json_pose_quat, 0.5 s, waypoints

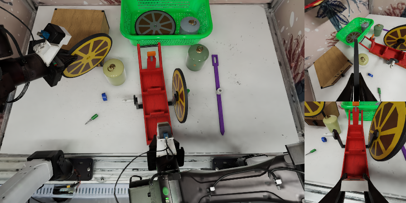R 90 -27 108, 78 11 -62, 12 -99 -3, 32. L 295 226 253, 64 -52 -57, -73 -65 -22, 8. Camera -1 0 700, 34 0 -94, 0 -100 0
{"right": {"position": [0.090, -0.027, 0.108], "rotation": [0.040, -0.898, -0.046, -0.436], "gripper": 0.032}, "left": {"position": [0.295, 0.226, 0.253], "rotation": [0.094, 0.788, -0.407, 0.453], "gripper": 0.008}}

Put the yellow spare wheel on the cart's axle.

{"right": {"gripper": 0.000}, "left": {"position": [0.237, 0.166, 0.248], "rotation": [0.117, 0.964, -0.122, 0.205], "gripper": 0.000}}
